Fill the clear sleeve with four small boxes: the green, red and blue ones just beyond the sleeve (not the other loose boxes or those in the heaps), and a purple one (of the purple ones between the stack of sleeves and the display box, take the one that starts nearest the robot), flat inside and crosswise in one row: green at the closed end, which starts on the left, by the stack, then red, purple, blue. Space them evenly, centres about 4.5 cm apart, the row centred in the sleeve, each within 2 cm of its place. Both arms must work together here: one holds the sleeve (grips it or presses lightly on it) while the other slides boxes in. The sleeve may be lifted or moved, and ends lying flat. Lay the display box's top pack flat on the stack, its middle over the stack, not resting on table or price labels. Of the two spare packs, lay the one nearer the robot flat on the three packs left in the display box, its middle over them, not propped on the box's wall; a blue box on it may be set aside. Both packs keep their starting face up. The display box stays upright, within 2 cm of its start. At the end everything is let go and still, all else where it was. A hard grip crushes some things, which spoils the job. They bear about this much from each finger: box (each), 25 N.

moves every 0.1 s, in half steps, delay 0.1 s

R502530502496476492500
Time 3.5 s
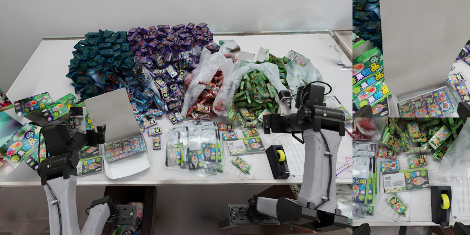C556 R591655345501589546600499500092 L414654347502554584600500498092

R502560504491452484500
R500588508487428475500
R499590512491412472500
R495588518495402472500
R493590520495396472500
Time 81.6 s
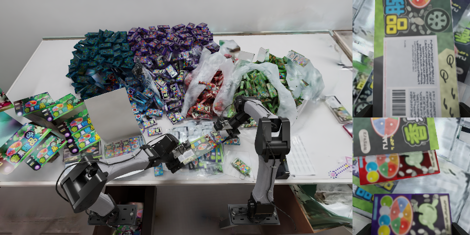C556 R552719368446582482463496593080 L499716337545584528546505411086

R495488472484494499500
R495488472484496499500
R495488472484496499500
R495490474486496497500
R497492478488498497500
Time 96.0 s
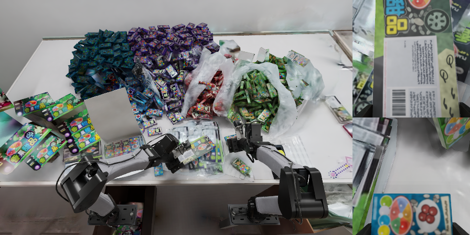C556 R570719362480583553594500535080 L499716337545585528546505411086

R452486508500388504500
R452486502500386504500
R454484498500388506500
R452486490498392508500
R453488480496394508500
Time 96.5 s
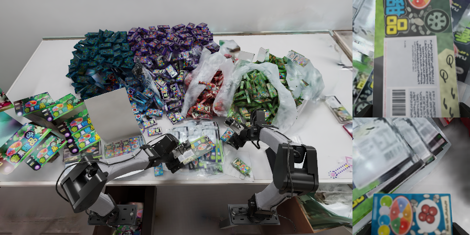C556 R565719367456583534559498581080 L499716337545585528546505411086

R455488472492400508500
R460488468490404509500
R460486464488406509500
R458486460486404509500
R443488449484410509500
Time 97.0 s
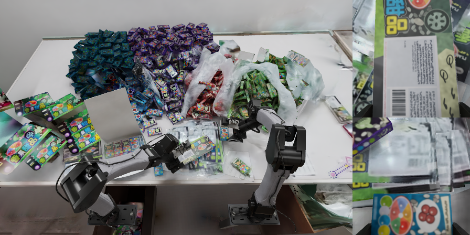C556 R562720372446584506505495600080 L499716337545585528546505411086

R431488440482416507500
R431488432480436505500
R439488437480454503500
R456490452484472503500
R478488459482486501500
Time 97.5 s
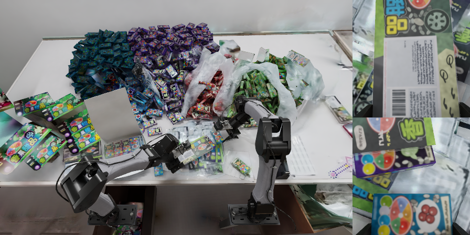C556 R551720369447583483463495593080 L499716337545585528546505411086

R492488466482494501500
R494488470480496499500
R494488470480498499500
R496488470480498499500
R496490468482498499500
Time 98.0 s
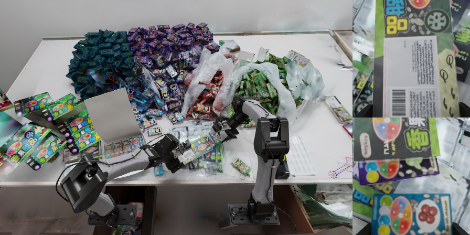C556 R550719368447583481460496592080 L499716337545585528546505411086

R496492470484498499500
R495494474486498499500
R497496482490498499500
R499498488494500500500
R500498494
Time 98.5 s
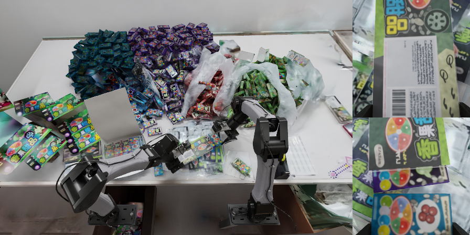C556 R549719364448581474459502591080 L499716337545585528546505411086

hold
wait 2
R494500498500498500500
R488500495
R484500495500496500500
R482500493500494500500
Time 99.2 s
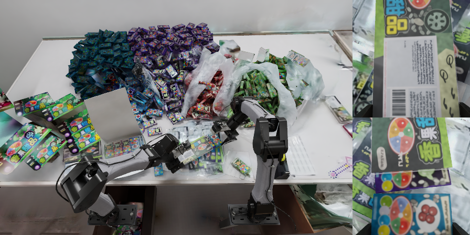C556 R549719364448581474458503591080 L499716337545585528546505411086

R482500493
R484500493500494500500
R482500493
R482500493500494500500
R482500493
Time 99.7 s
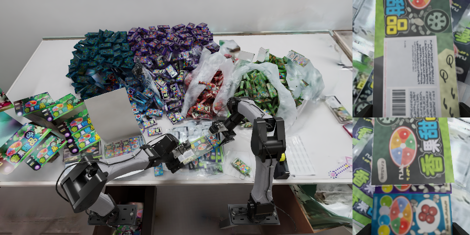C556 R545719362449581472455503589080 L499716337545585528546505411086

R482500493500494500500
R482500493
R484500493500494500500
R480500491500494500500
R480500491500494500500
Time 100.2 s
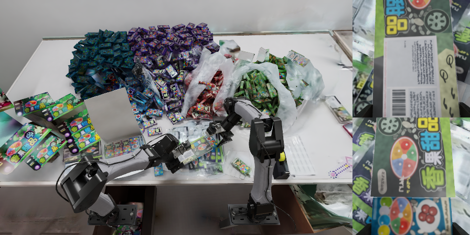C556 R542719361450581470452503587080 L499716337545585528546505411086

R482500493
R482500493500494500500
R482500493
R482500491500494500500
R488500495
